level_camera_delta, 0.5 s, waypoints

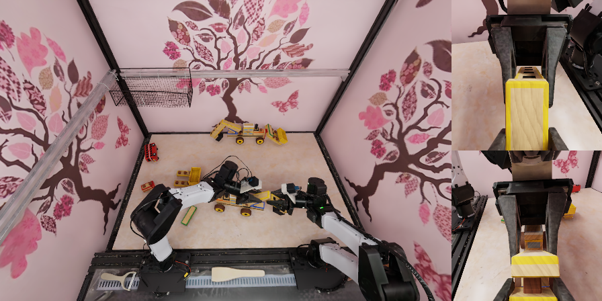R 187 723 331, -97 15 17, 18 1 98, 31. L 141 729 342, 92 36 -16, -18 0 -98, 31. Camera 887, 0 77 63, 100 0 0

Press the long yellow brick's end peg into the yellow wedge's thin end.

R509503500500501500487 L501503497499499501486
